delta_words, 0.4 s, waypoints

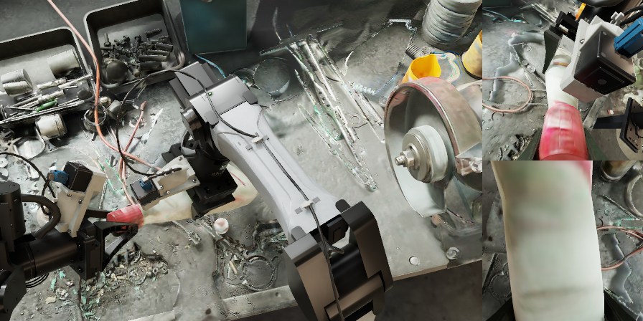R -87 768 252, -37 90 -25, -53 2 85, 68. L -172 710 190, 70 56 45, 71 -43 -56, 36. Camera 903, 0 92 38, 100 0 0

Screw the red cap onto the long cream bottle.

R left 8 up 5 near 9 tipnear 1 ccw 1 tipleft 2 close 40 L left 6 up 6 near 3 tipaway 0 close 36
